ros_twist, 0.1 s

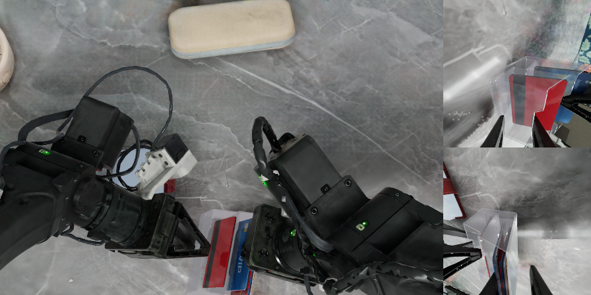R 277 -52 57, 9 38 -92, -24 -89 -39, 31. L 293 29 34, -26 -72 -64, -19 -61 77, 31. Camera 156 1 752, 34 -2 -94, -6 -100 0

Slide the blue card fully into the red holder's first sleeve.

right_twist: {linear: {x: -0.004, y: -0.011, z: 0.022}, angular: {x: 0.00, y: 0.00, z: 0.00}}
right_gripper: {position: 0.030}
left_twist: {linear: {x: 0.000, y: 0.000, z: 0.000}, angular: {x: 0.02, y: -0.03, z: 0.00}}
left_gripper: {position: 0.032}
